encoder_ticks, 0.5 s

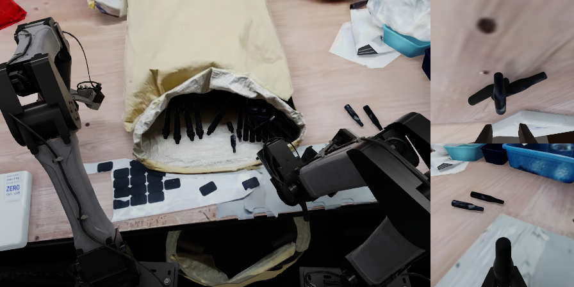R joints 34 92 26 -5 71 71, 269 -234 56, 61 -73 -32, -76 -65 1, 14. L joints 23 135 117 -83 -25 70, 352 461 65, -33 33 -89, -75 -66 3, 27. Camera -119 -2 717, 54 8 -84, 4 -100 -6
2434,3099,2343,1986,2857,2855,14,2309,3581,3383,1102,1767,2843,27

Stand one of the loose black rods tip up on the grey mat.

2433,3172,2330,2076,2850,2852,0,2315,3583,3329,1181,1768,2851,27
